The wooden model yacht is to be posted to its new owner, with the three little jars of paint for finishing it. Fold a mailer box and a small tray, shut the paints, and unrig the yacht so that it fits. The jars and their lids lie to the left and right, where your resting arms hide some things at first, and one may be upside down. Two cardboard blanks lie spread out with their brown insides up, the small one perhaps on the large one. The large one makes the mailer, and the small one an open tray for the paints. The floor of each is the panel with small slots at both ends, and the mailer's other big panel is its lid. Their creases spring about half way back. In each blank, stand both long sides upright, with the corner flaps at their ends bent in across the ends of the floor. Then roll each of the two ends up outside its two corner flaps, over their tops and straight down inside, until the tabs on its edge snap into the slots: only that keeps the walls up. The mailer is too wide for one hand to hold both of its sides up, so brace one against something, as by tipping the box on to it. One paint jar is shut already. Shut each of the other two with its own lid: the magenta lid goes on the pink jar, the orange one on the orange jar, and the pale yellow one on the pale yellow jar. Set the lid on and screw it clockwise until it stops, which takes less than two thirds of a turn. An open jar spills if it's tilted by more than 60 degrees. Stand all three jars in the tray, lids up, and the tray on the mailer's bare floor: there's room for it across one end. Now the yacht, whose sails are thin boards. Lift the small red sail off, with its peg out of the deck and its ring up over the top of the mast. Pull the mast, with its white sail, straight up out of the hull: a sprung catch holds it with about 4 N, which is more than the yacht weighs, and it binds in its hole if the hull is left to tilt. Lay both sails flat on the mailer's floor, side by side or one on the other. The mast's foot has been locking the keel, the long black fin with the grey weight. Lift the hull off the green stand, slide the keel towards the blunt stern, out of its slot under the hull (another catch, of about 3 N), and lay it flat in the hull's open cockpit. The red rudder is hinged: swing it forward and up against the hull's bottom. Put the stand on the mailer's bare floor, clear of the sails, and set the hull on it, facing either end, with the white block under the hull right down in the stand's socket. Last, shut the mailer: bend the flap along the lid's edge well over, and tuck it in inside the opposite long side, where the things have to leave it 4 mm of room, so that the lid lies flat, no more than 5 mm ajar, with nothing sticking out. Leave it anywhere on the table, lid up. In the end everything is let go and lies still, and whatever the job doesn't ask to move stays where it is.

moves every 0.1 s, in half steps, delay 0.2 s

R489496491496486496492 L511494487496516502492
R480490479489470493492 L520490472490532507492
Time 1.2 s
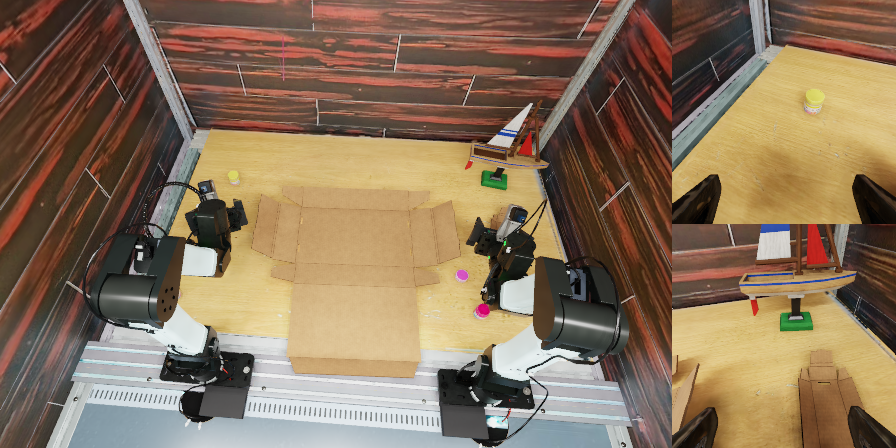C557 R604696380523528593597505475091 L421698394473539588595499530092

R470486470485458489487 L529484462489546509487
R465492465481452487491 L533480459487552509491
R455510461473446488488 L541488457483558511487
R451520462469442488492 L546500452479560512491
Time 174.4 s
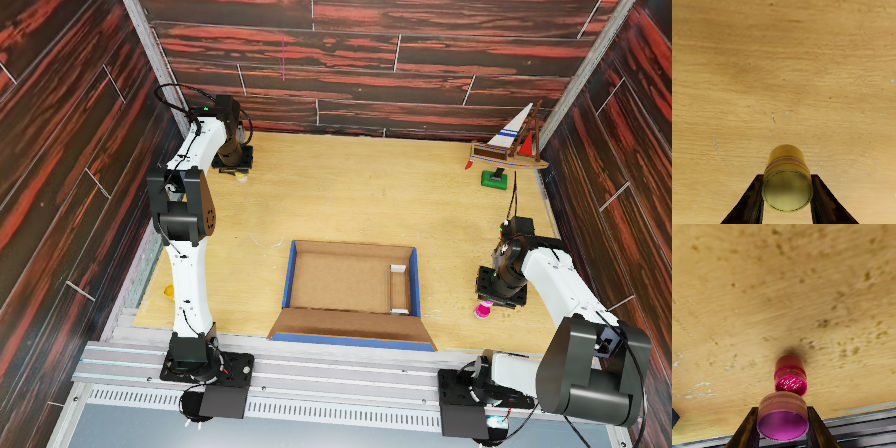C557 R590706330500600502595501469031 L434698423499597525600501500031

R501498486496508500490 L549456464510496499490
R499498488498508500490 L558454469512498497490
R499496492498506500490 L560458465512496497490
R500496496 L566462449508496497490
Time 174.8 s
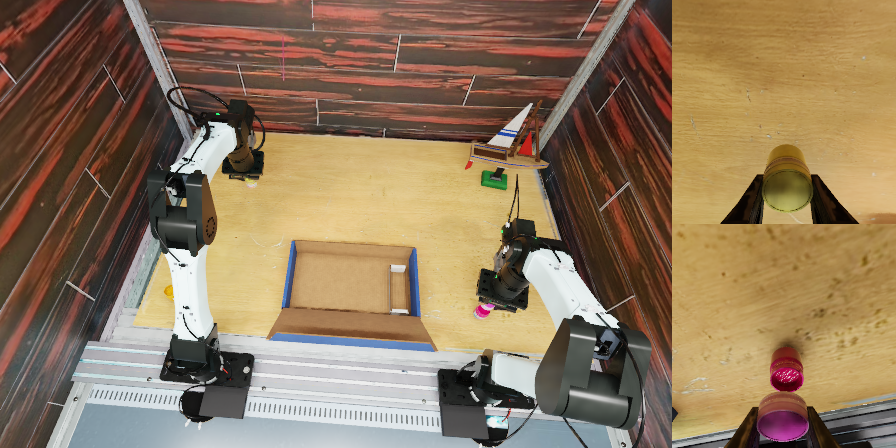C557 R590706328499600499594500466031 L442696416499597526600501499031

L553460464508496497490
L558458465510496497490
L557462459508496499490
L564466443506496500490
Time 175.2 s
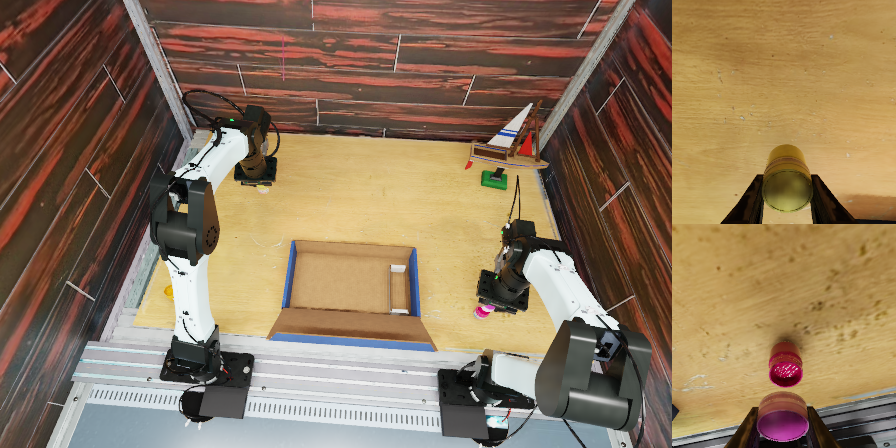C557 R590706327499600498593500464031 L451694409500596526600501498031

L551466458506496500490
L553464456508496497490
L551466454506494498490
L558468441504494500490
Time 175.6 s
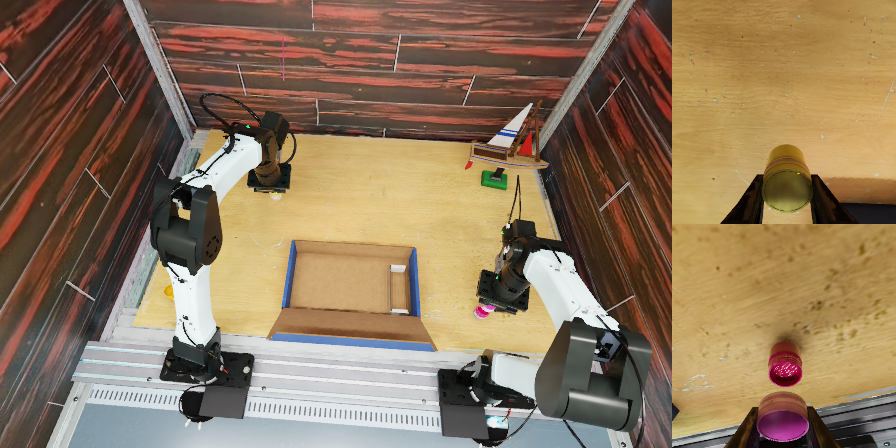C557 R590706327499600498593500464031 L461693403500596527600501496031

L547468456506496498490
L550472450504496498490
L548474444504494500490
L555474438502494500490
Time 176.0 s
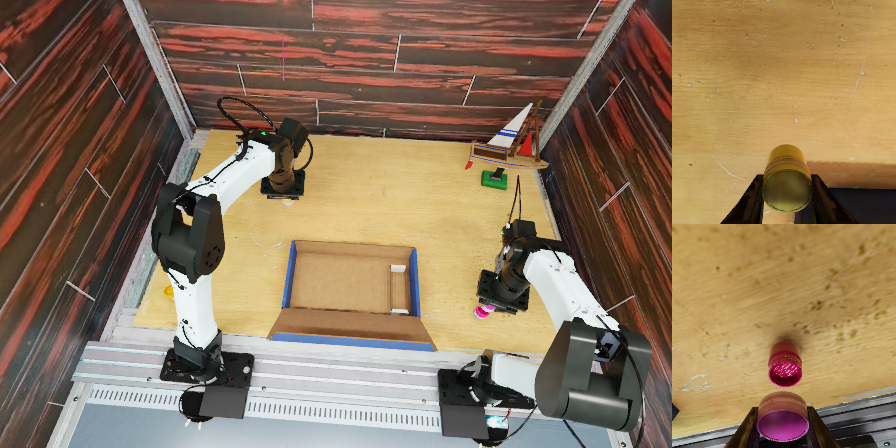C557 R590706327499600498593500464031 L470691396500596528600501495031

L544474448
L544476448502494500490
L544480444502492500490
L551480436502494500490
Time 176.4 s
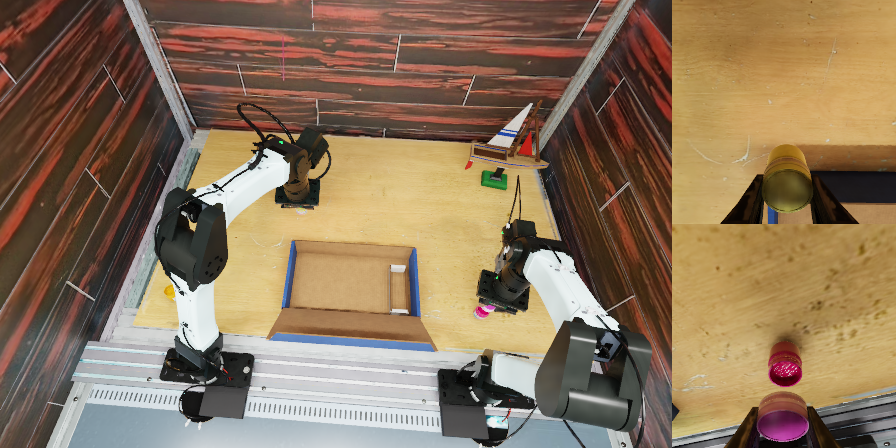C557 R590706327499600498593500464031 L479691389501596527600501494031

L540480447
L540480447502494500490
L540482445502492500490
L549484438502492502490
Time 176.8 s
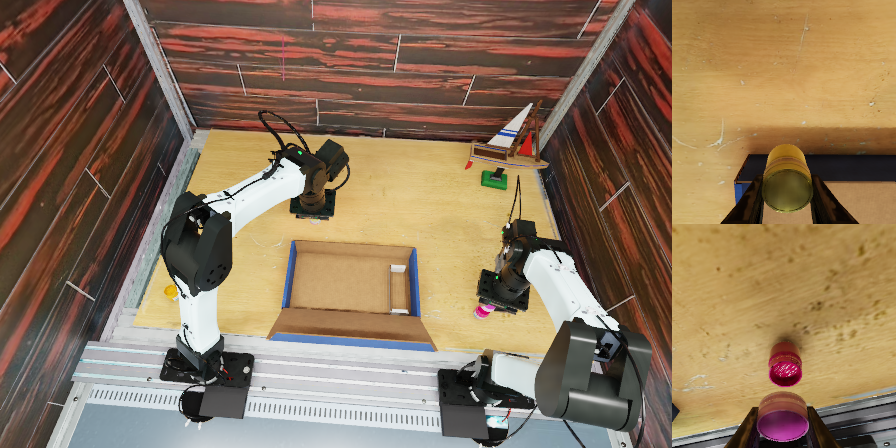C557 R590706327499600499593500464031 L488691381501596527600501493031

L538484449
L540488449
L542490451502494500490
L552492446502494502490
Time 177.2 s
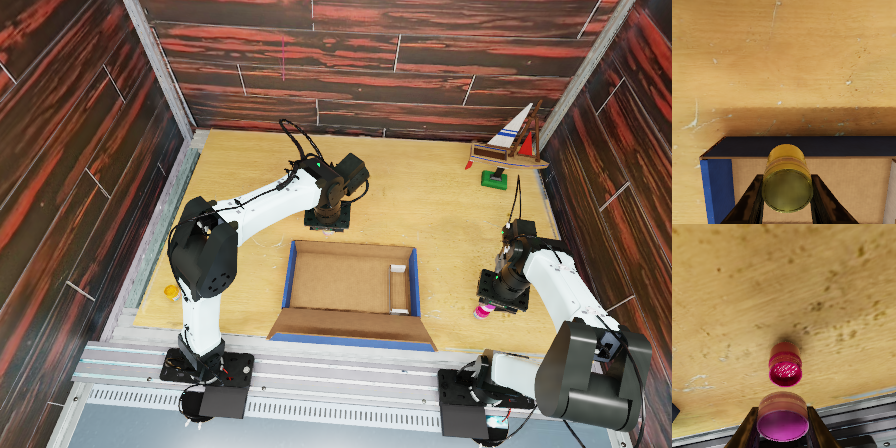C557 R590706327499600499593500464031 L497691373501596527600501492031

L541494455
L545496456
L545500454500494502490
L556500450502494502490
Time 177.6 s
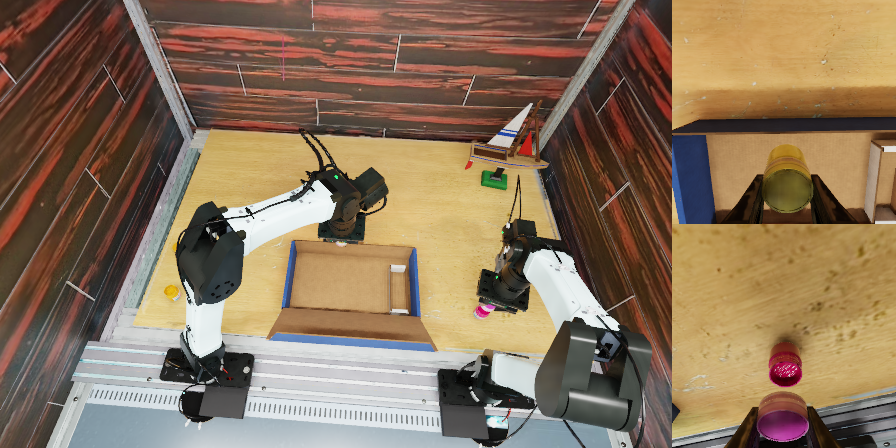C557 R590705327499600499593500464031 L505691365502596527600501491031

L543498457
L543498455
L543498455500494504490
L554498450500494504490
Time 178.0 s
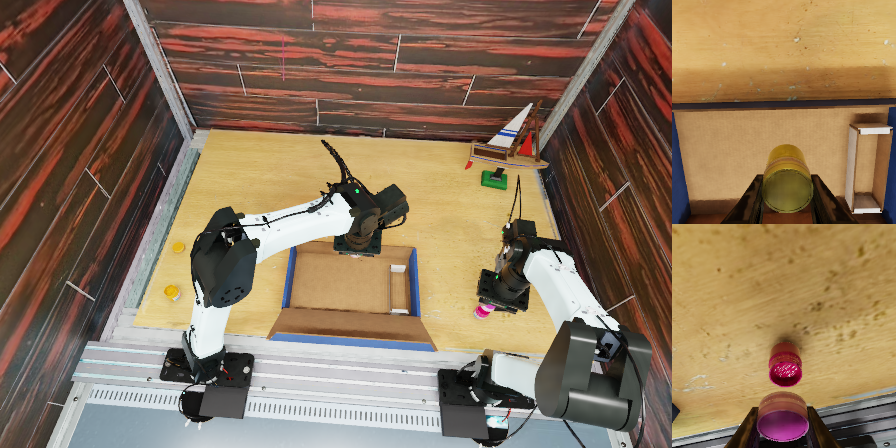C557 R590705327499600499593500464031 L514693358502596527600500490031

L541498457500494504490
L538500451500494504490
L538500451500494504490
L548500450502494504490
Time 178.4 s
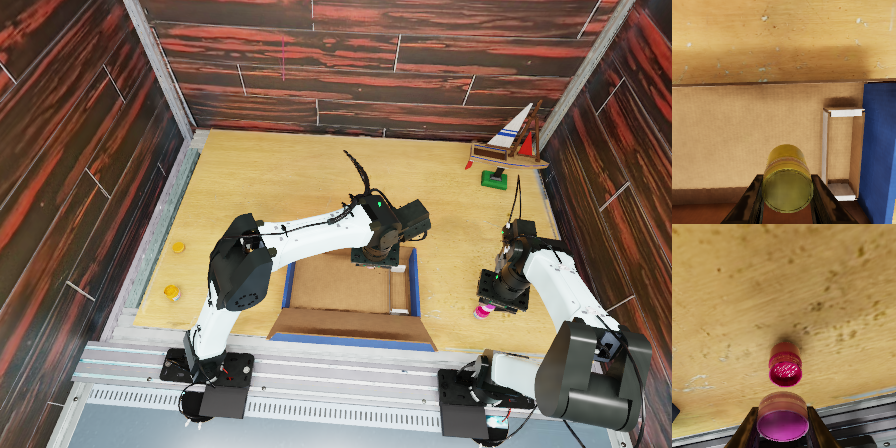C557 R590705327499600499593500464031 L523694351503596526600500490031

L539500457502496504490
L529500460500496506490
L520498468500494506490
L520496472502494506490
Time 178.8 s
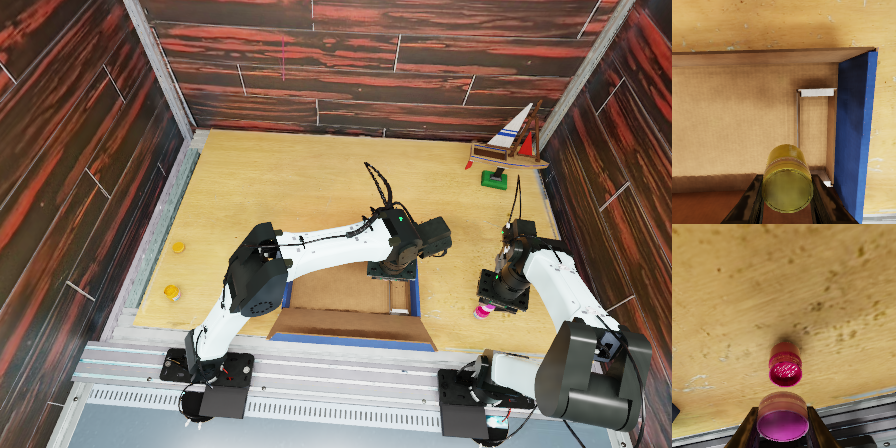C557 R590705327499600499593500464031 L531695344504596526599499490031

L514498471502496506490
L510498473502496506490
L504498478502496506490
L505496484502496506490
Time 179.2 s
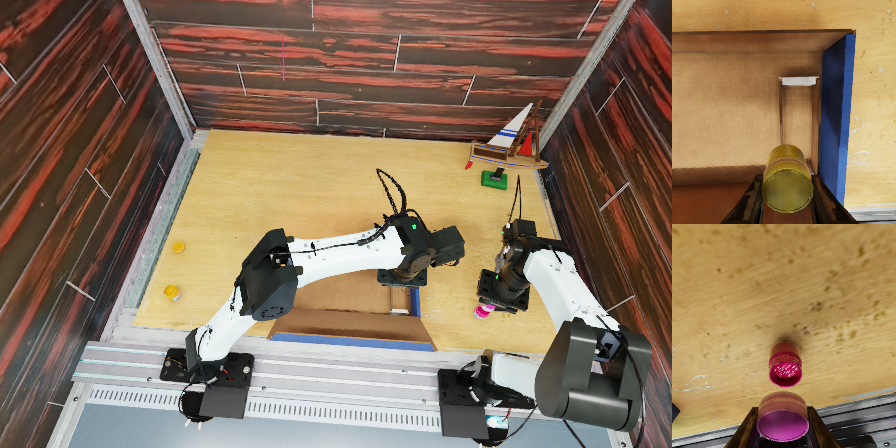C557 R590705327499600499593500464031 L536696341504597526600499491031

L505496484502498506490
L505496484502498506490
L505498482502498506490
L499498484502498506490
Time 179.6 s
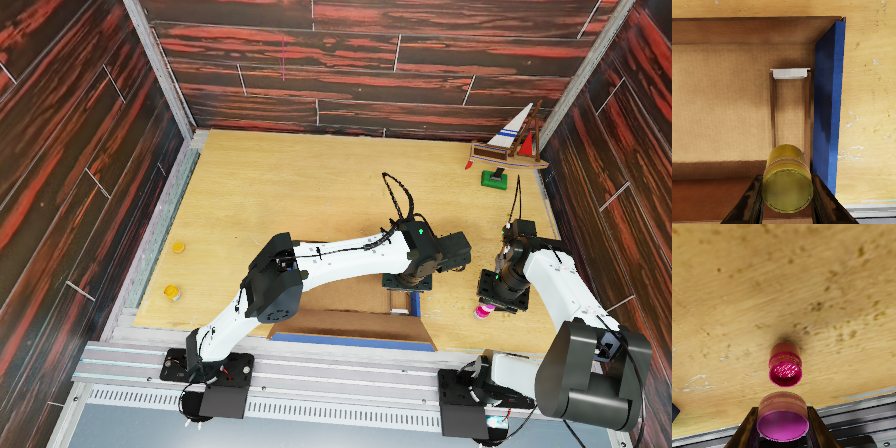C557 R590705327499600499593500464031 L539696339504597526600499491031

L495496488502498506490
L491494493502498506490
L492494495502496506490
L494494494502496506490
